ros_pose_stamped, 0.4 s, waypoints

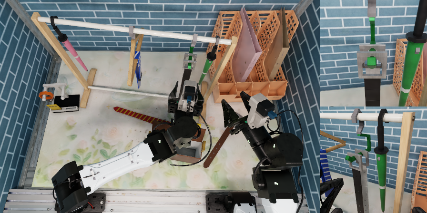R 300 -231 390, 91 41 0, 41 -91 -1, 61. L 363 -101 351, 99 -13 0, -13 -99 0, 61. Camera 53 -17 922, 38 0 -92, 1 -100 0
right_pose: {position: {x: 0.2999, y: -0.2311, z: 0.3898}, orientation: {x: -0.692, y: -0.146, z: -0.691, w: 0.151}}
right_gripper: {position: 0.0613}
left_pose: {position: {x: 0.3633, y: -0.1006, z: 0.3509}, orientation: {x: 0.705, y: -0.047, z: 0.706, w: 0.046}}
left_gripper: {position: 0.0605}

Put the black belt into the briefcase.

right_pose: {position: {x: 0.2999, y: -0.2312, z: 0.3900}, orientation: {x: -0.691, y: -0.147, z: -0.692, w: 0.152}}
right_gripper: {position: 0.0615}
left_pose: {position: {x: 0.4066, y: -0.1106, z: 0.3447}, orientation: {x: 0.704, y: -0.049, z: 0.707, w: 0.047}}
left_gripper: {position: 0.0616}
